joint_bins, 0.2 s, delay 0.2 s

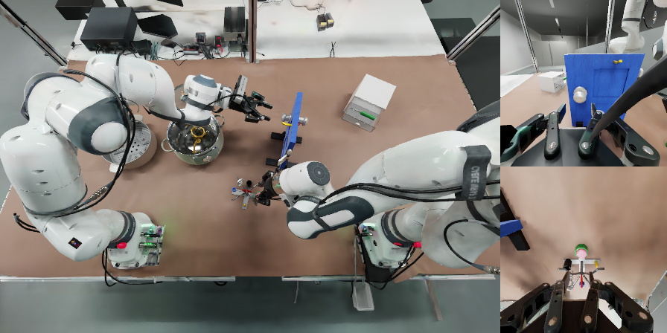R joints 59 11 20 -149 32 188 146, 143 -8 110, 8 43 -90, -98 18 0, 42. L joints -37 34 0 -104 -97 119 136, 463 -57 205, -20 -94 -28, -98 21 0, 56. Camera -51 22 935, 35 1 -94, 0 -100 -1

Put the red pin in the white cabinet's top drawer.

131 98 125 110 137 114 122 85 128 128 128 128 128 128 128 167
